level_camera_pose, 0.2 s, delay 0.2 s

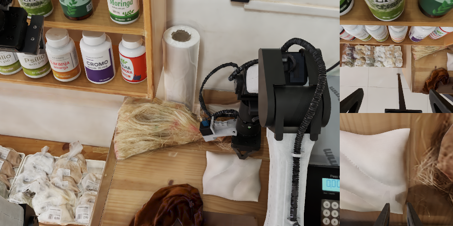R 187 835 586, 0 100 -4, 17 4 99, 23. L -276 455 550, 6 88 48, 99 0 -13, 94. Camera 871, 0 76 65, 100 0 0
R547709397500600496517504599023 L431614388506588548599500487094

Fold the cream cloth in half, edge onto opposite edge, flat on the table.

R547713399500600499517501599023
